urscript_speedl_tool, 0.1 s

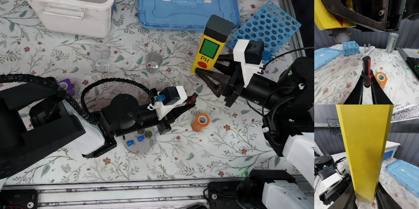R 157 486 273, -88 9 47, 47 4 88, 35. L 145 595 227, 94 6 34, 34 1 -94, 14. Camera 694, 11 93 35, 99 -11 0

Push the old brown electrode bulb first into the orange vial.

speedl(in_tool([0.000, 0.000, 0.000, 0.00, 0.00, 0.00]), a=5) # right
rq_move(255) # right
speedl(in_tool([0.000, 0.050, 0.035, 0.00, 0.00, 0.00]), a=5) # left
rq_move(255) # left
